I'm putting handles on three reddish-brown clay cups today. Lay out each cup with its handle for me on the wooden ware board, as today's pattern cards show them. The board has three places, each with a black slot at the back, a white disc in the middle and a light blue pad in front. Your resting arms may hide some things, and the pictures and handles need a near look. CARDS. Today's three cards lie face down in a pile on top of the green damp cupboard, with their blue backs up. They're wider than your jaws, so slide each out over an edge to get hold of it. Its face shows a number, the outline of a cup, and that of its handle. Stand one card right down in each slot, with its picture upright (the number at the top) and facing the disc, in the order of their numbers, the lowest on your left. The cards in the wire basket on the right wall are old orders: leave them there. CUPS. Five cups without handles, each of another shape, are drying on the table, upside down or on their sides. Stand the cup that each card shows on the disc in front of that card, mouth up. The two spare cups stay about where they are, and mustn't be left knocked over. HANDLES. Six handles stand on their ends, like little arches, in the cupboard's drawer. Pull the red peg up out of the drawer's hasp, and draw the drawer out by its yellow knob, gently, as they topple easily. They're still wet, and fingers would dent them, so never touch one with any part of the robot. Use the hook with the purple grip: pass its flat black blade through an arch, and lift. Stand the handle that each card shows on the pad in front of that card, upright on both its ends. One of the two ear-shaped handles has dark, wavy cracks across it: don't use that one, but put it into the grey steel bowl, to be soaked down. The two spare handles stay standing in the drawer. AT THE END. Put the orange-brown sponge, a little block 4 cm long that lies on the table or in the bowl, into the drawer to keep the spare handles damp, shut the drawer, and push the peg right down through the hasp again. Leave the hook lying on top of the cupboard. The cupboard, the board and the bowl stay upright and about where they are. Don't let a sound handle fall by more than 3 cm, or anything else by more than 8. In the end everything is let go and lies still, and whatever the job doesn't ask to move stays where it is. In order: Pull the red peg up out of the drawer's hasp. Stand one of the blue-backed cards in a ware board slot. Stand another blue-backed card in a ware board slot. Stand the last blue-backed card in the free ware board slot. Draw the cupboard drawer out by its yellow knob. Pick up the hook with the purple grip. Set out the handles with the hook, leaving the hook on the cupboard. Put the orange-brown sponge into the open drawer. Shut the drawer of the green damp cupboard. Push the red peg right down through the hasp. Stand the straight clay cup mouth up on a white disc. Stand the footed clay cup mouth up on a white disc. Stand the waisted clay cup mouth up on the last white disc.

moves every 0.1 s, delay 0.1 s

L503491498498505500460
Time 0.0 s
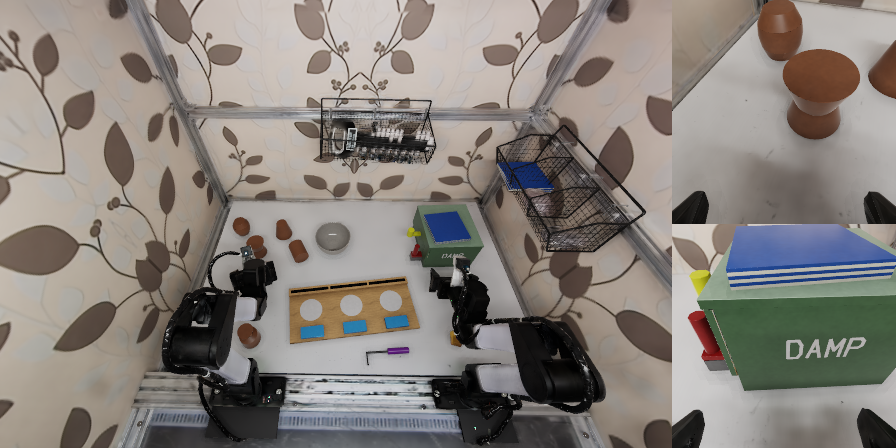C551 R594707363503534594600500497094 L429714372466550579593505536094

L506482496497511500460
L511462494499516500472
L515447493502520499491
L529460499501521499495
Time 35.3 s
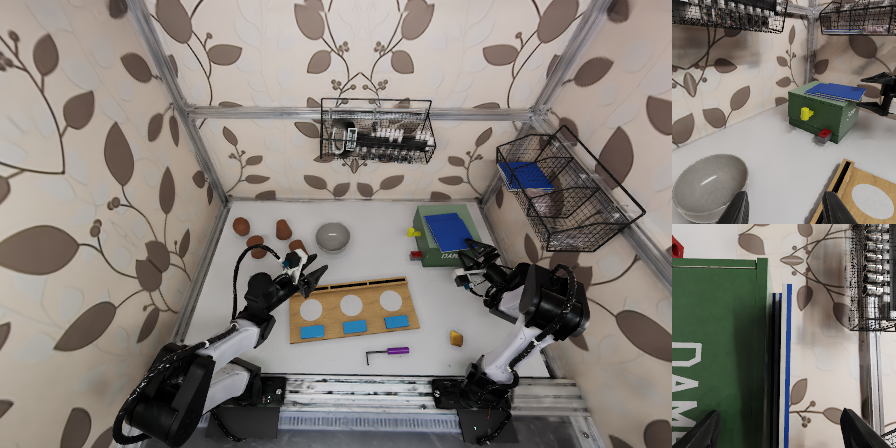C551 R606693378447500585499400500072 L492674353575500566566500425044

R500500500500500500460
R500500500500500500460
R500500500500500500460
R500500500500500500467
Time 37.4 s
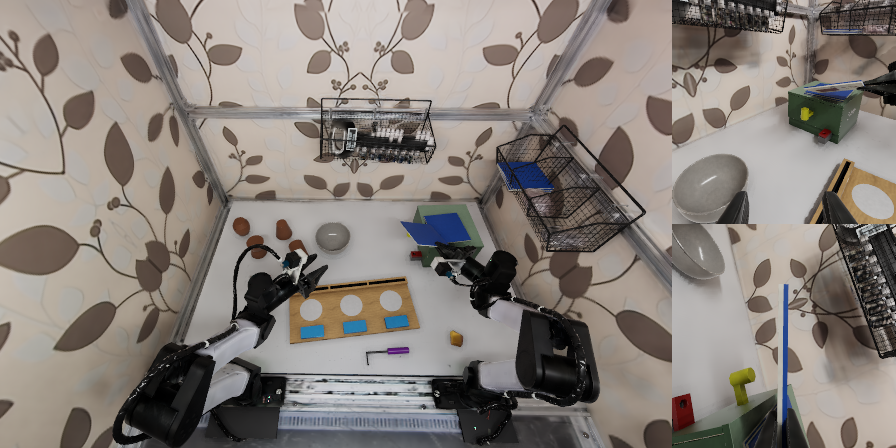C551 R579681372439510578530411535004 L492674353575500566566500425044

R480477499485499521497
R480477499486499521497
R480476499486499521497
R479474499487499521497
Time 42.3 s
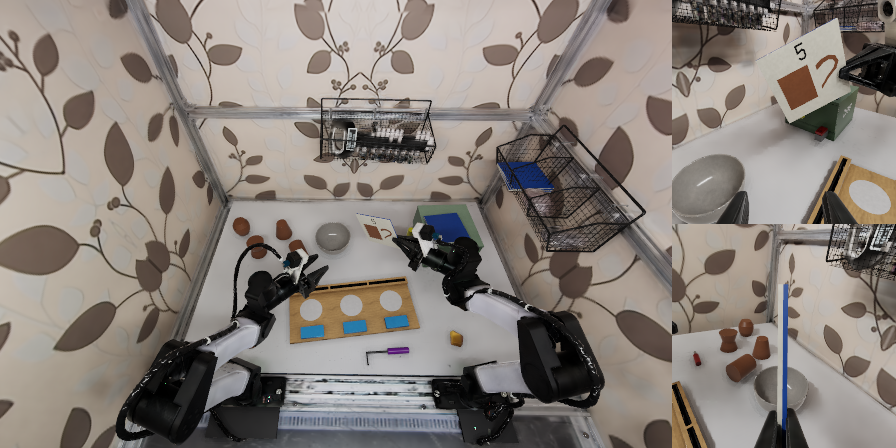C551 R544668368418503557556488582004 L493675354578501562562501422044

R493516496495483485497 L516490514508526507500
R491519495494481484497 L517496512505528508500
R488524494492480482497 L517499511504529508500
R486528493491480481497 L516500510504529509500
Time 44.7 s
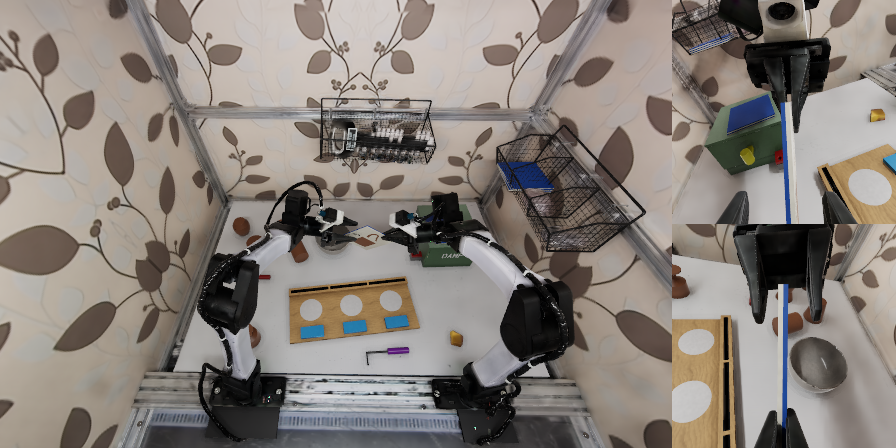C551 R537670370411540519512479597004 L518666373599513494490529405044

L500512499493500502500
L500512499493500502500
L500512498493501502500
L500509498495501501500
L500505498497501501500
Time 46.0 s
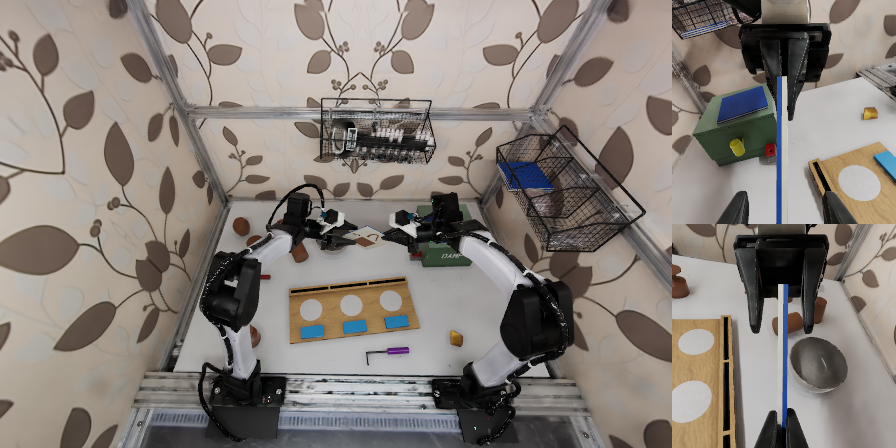C551 R537670370411540519512479597004 L517670373599515493489523403044

L500497500
L500497500
L500497500
L500497501
L500497501
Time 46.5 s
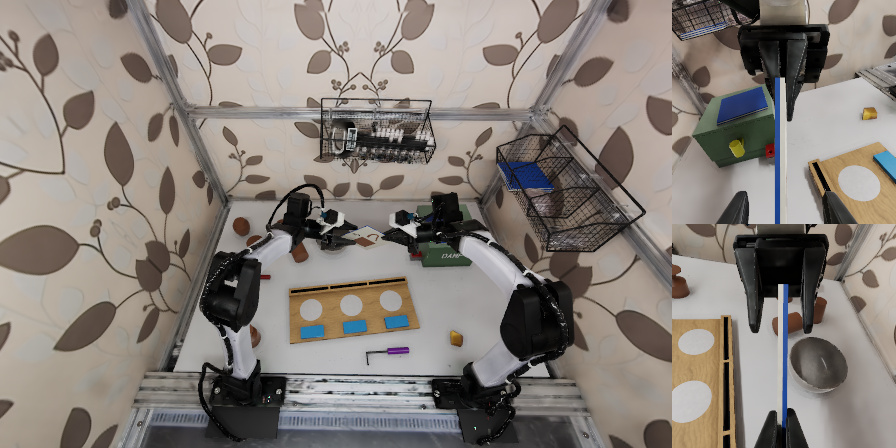C551 R537670370411540519512479597004 L517670372599515492489523403044

L501498501
hold
hold
hold
L500499501500499500460
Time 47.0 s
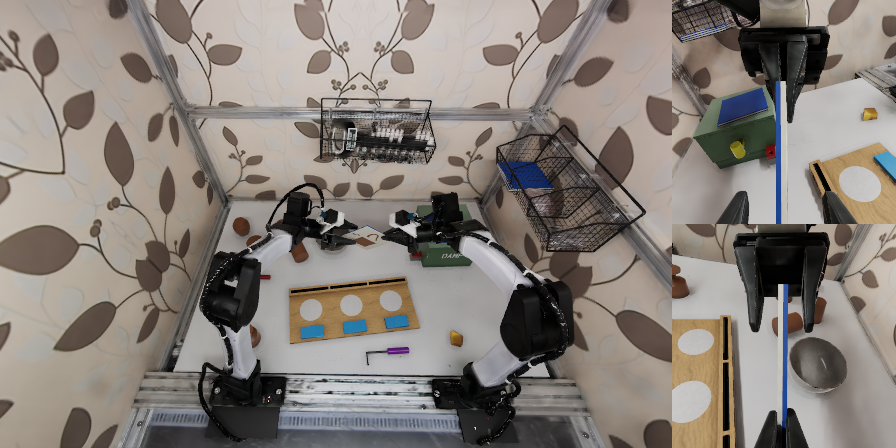C551 R537670370411540519512479597004 L518670373599514492489523403044

L500499502500499500460
L500499502500499500477
L500500501500500500495
hold
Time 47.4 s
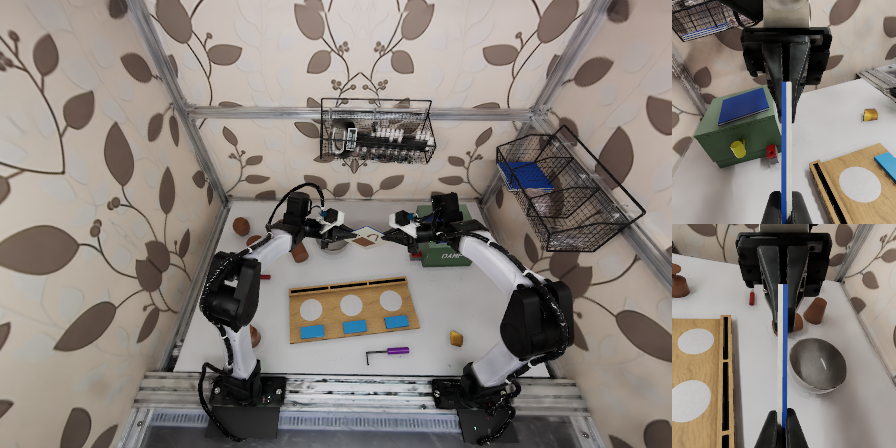C551 R537670370410540519511478597004 L517669373599514492489523403005

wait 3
R501499500500501500540
R501499500500501500540
R501500500500501500540
R501501499500500500540
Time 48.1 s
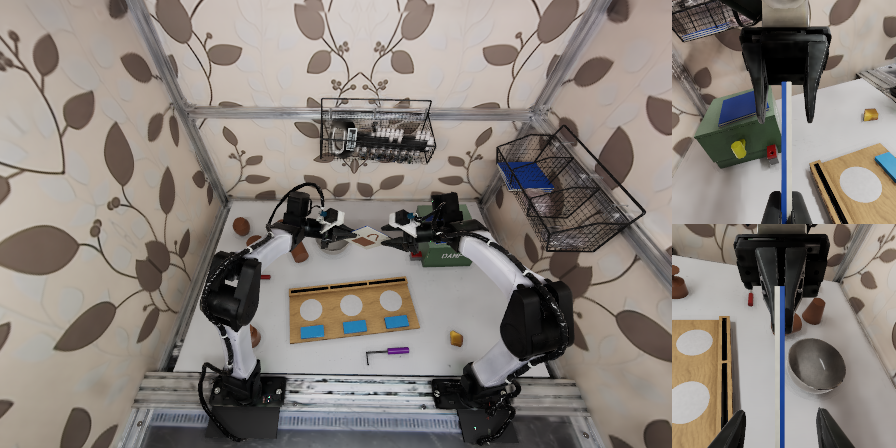C551 R537669371410540520512478597046 L518669373599514492489523403005

R501501499500500500540
R501501498500500500524
R501501498500500500508
R501501498
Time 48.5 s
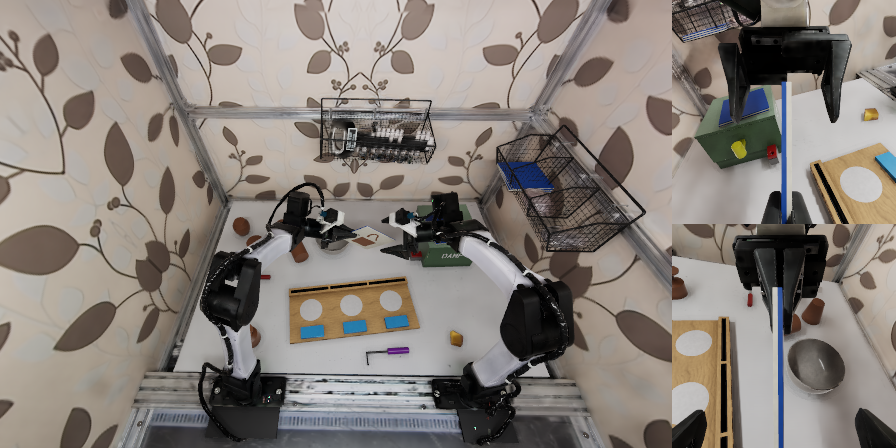C551 R537669371410540520512478597092 L518669373599514492489523403005

R501502498
R501502498
R501502498
hold
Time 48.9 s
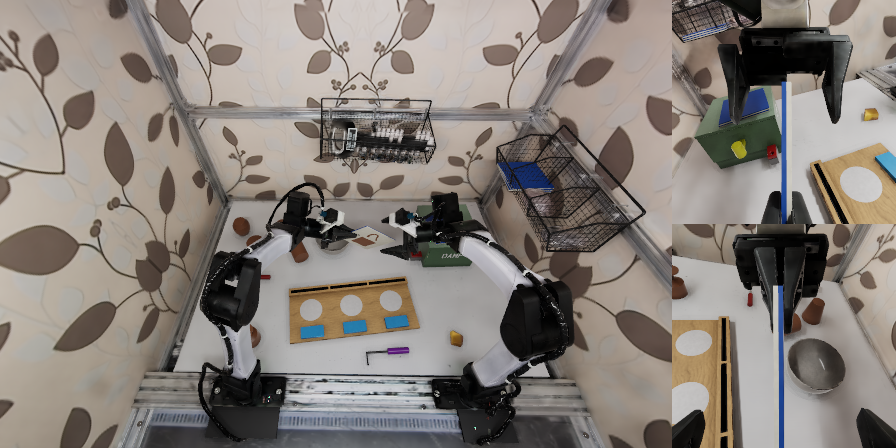C551 R537670371410540520512478597093 L518669373599514492489523403005

hold
R511490495502500500500
R523481492503501500500
R522481491
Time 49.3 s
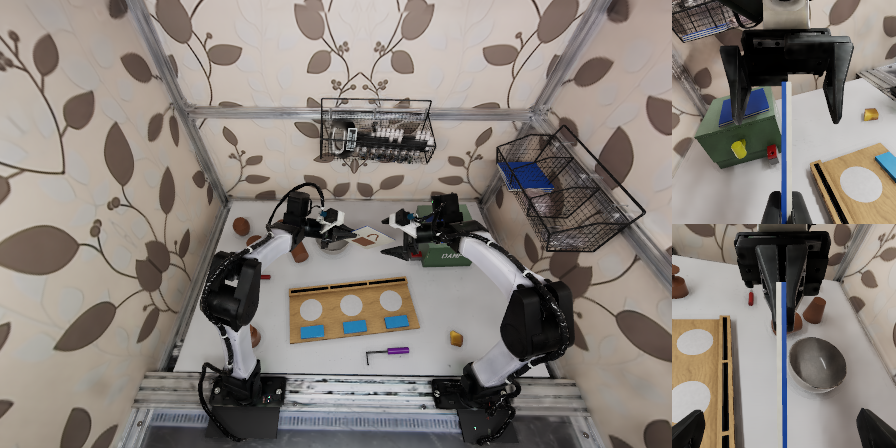C551 R538669370411540521512478597093 L518669373599514492489523403005

R528486496501505497500
R531493501500509493500
R527496504499509493500
R527502511499515492500 L493494500502495498495
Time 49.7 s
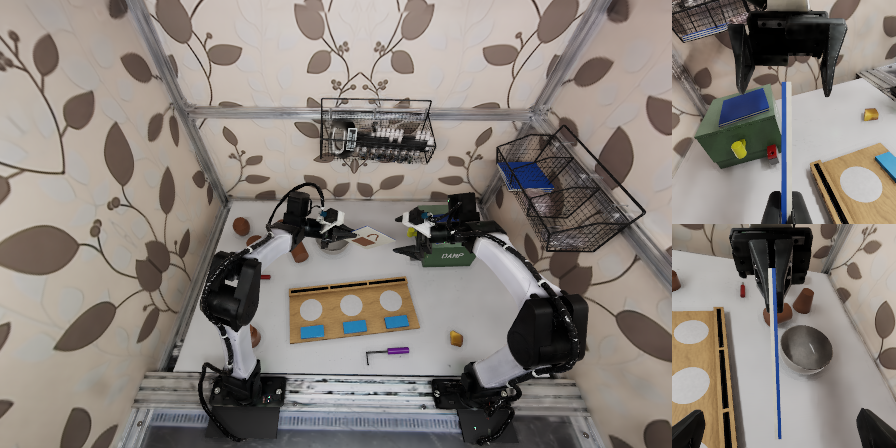C551 R547667370414543527519477595093 L518669373599514492489523403005

R524508517498519492500 L486489500503491496495
R521512518497522490500 L481490494502485494496
R519515519496524489500 L478486490502481493496
R522514521496525489500 L476484487502478492495
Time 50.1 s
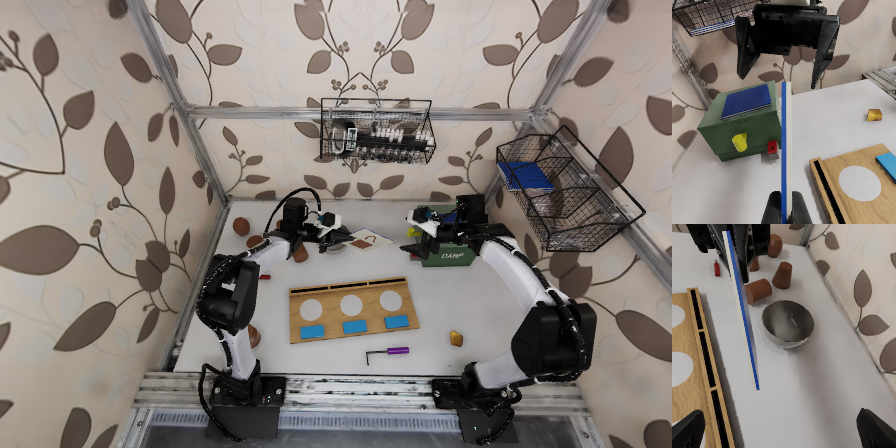C551 R554669373423550540532476592093 L515672371599513499496521402005

R525512522497526489500 L475483488502476491495
R526510522498526489500 L474486488500475490495
R526510522498526489500 L472489489499474490495
R526510526498526489500 L475490486499475490495
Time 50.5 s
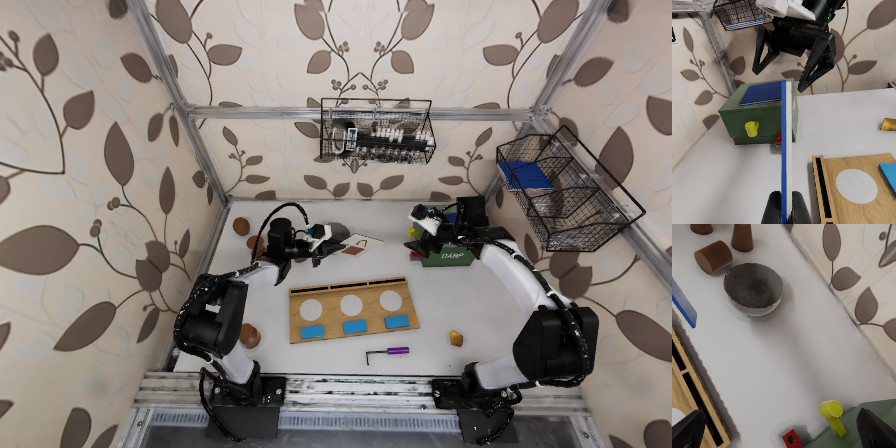C551 R561673378440560553550475583093 L508673365598509519517516403005

R526511530498526488500 L478490484500476490495
R526511529499526488500 L476490485500475490495
R526511529499526488500 L474491486499474489495
R528512524497526488500 L472492487499474489495
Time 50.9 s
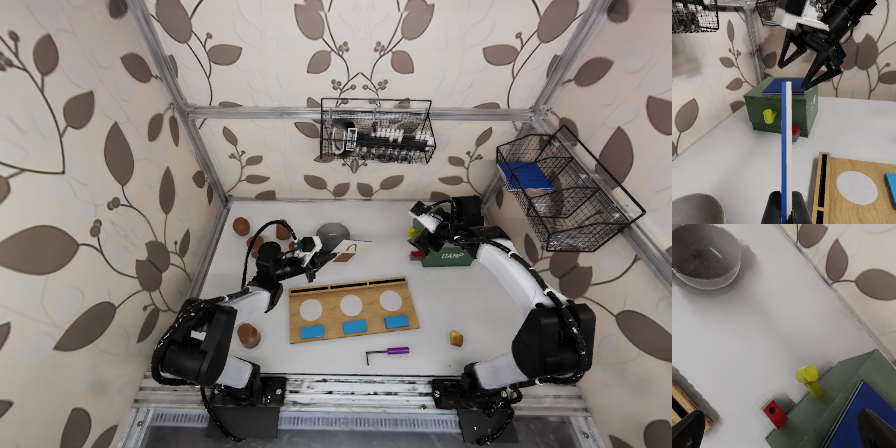C551 R568678383461568562564472571093 L501674359592505540539509409005

R529513521496526487500 L471493487499474490495
R529511520496527487500 L476494490499477492495
R528512519497526487500 L481496493498481493495
R528511519497526487500 L486498499498486495495
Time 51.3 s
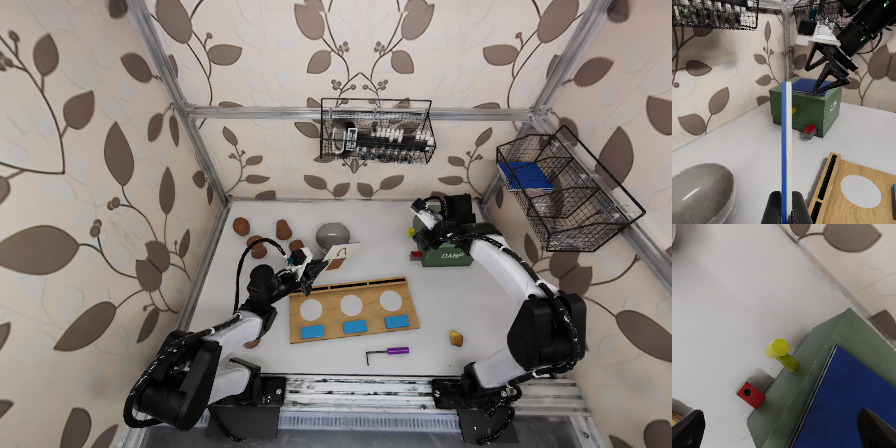C551 R575682387485574565575466556093 L495674353582501557557504418005

R529510519498526487500 L489502502498490497495
R526509521499525488500 L491502502499493497495
R523509521499524489500 L493500500500495498495
R517516519500518492500 L495499498501497498495
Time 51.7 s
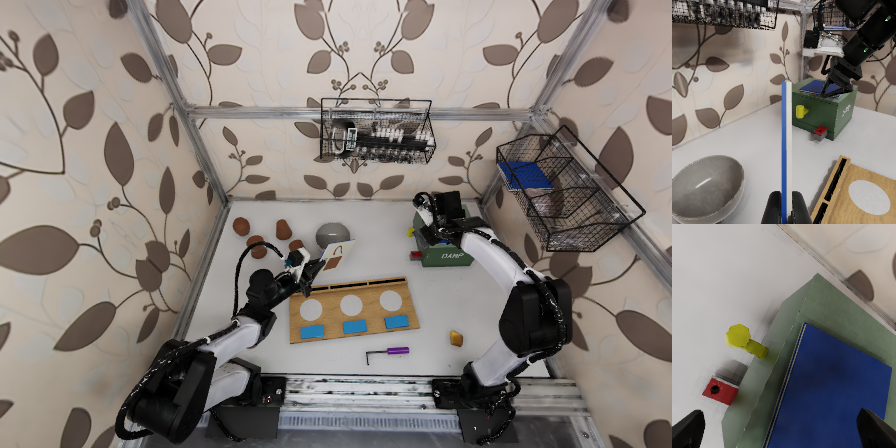C551 R582686392507577563582459541093 L493675354577502563563501423005

R513520517501513495500 L495498498501497498495
R509522514502509497500 L497496498502498498495
R506520514503506498500 L498494498503499498495
R505518511502505498500 L499494499503499498495
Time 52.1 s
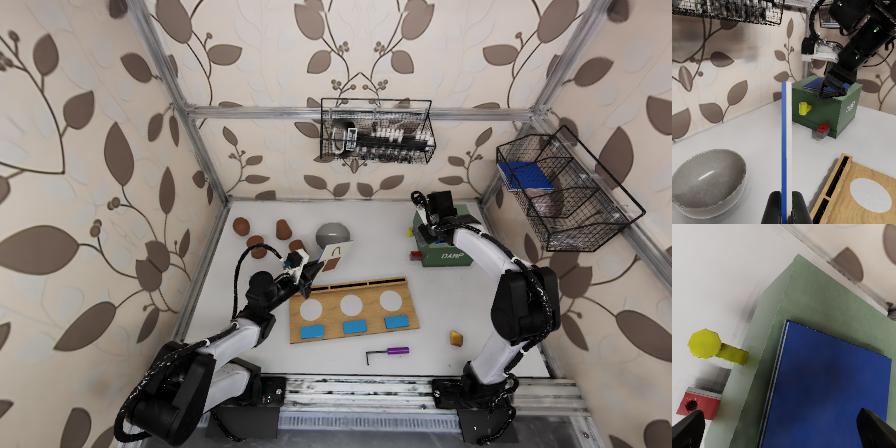C551 R585692395517577561584456532093 L492676353576502565565499424005

R504516510501503498500 L500495499
R504514509501502497500 L500496500
R504515507500502497500 L500497500
R504517506499501496500
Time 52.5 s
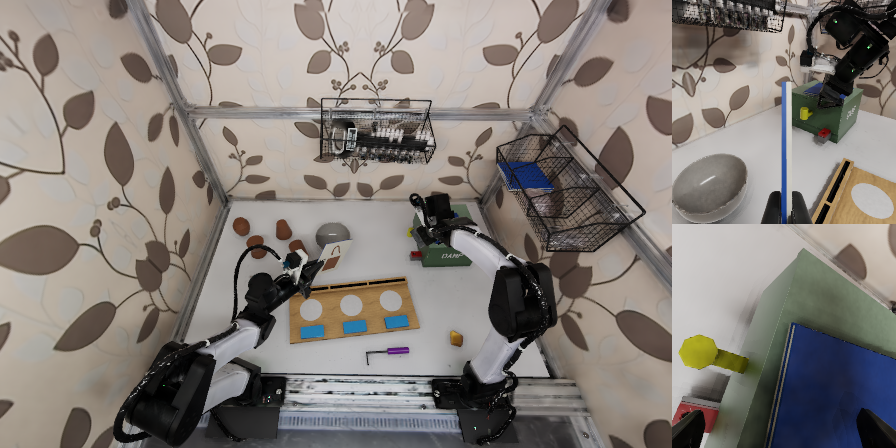C551 R585695397518577562584456531093 L492674353575500566566500425005

R504517506499501496500
R504516506499500496500
R504514505499500496500
R504511505499500496500
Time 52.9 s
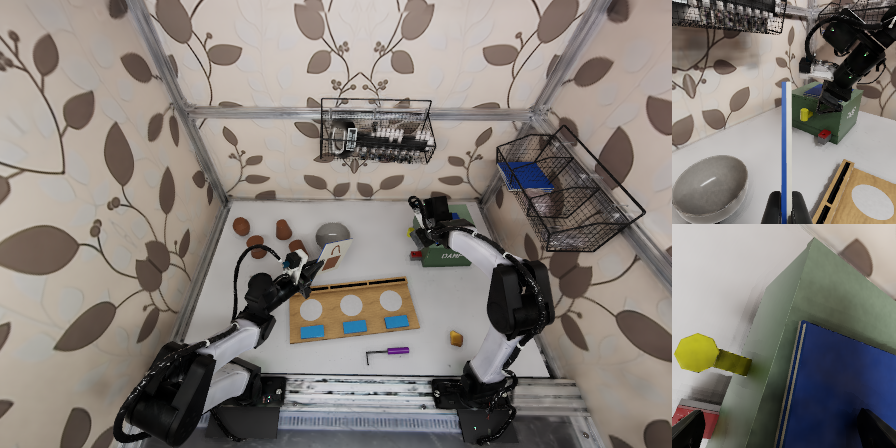C551 R585698397518577561584455532093 L492674353575499566566500425005

R503510504499500496500
R503510504499501497500
R503510504499501497500
R504510504499501497500
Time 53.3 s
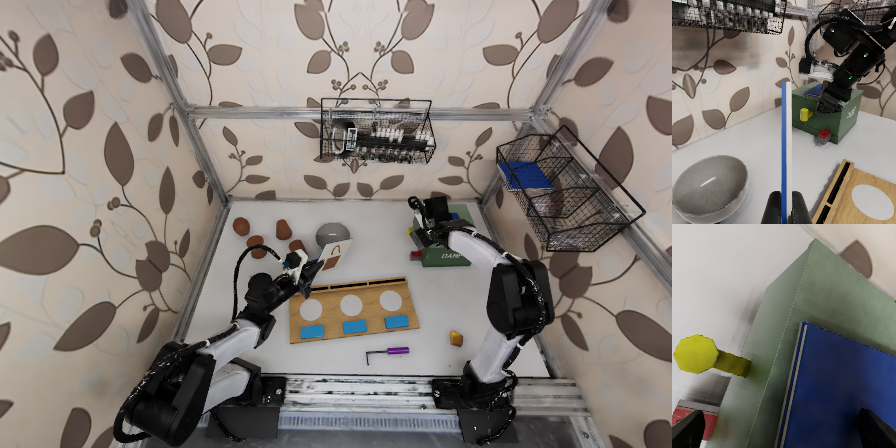C551 R585698397518577561583455532093 L492674353575499566566500425005

R503509503499501497500
R502509500
R501508498
R500508497497500500500
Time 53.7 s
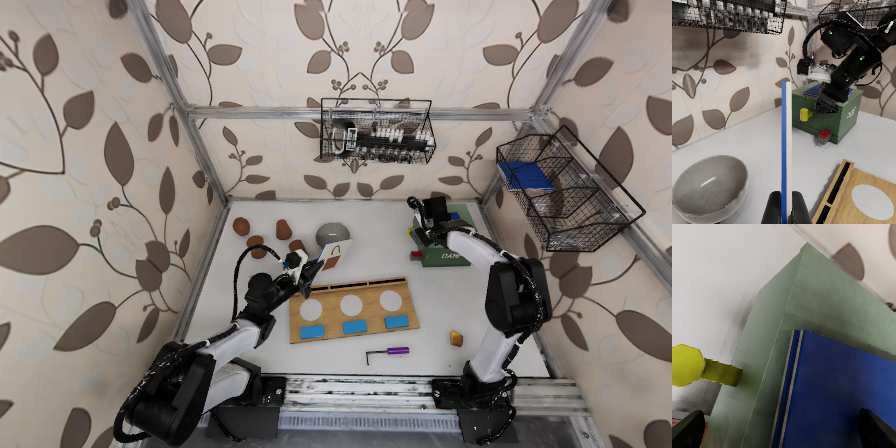C551 R586698399521575563582452530093 L492674353575499566566500425005

R499508496496500501500
R499507496496500501500
R499506493497500501500
R500505489497500501500
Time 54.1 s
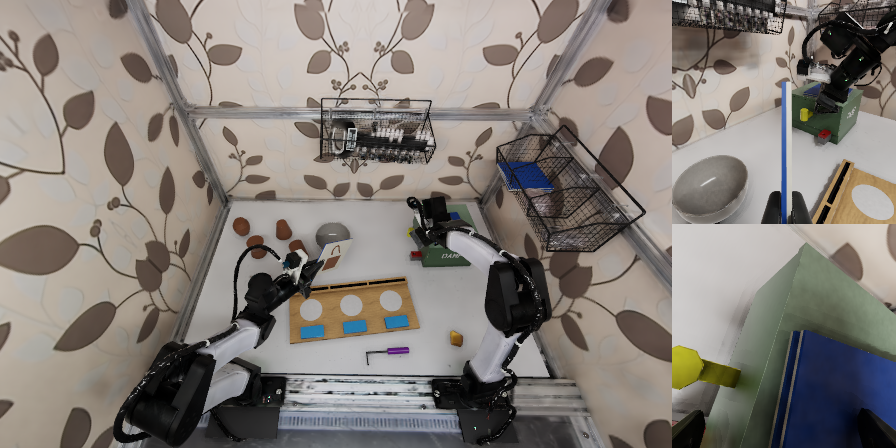C551 R586699399522575563582451530093 L492674353575499566566500425005

R499505482496500501500
R499506475496500501500
R499505468496500501500
R500506462494500501500
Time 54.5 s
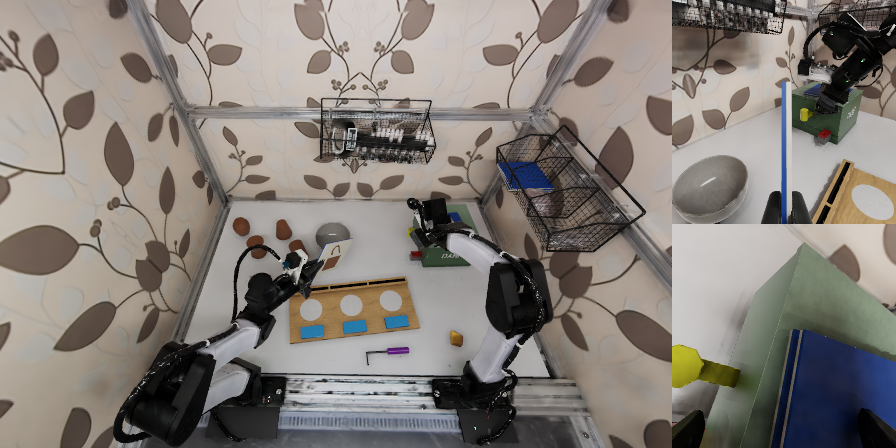C551 R586699398522573564582450529093 L492674353575499566566500425005

R499506461494500501500
R498505462494500501500
R497499469496500502500
R497493476497500503500
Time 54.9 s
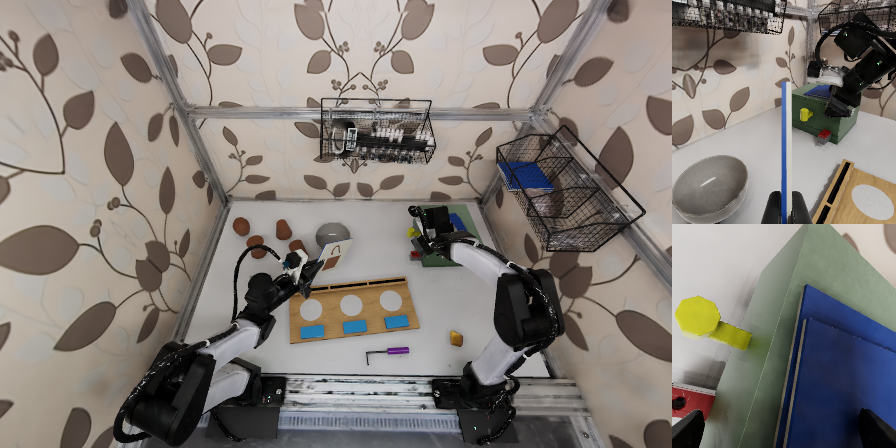C551 R586699391523573564581449529094 L492674353575499566566500425005

R497484482500500503500
R497476486503500504500
R497473481503500503500
R497470478504500503500
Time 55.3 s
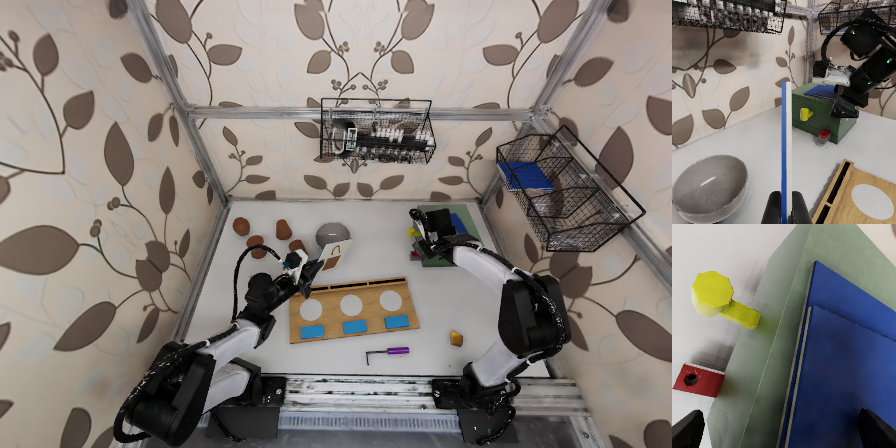C551 R586698387522575562582451531094 L492674353575499566566500425005

R497472474505500503500
R497475473505500503500
R498479475505501503500
R498481482505501502500
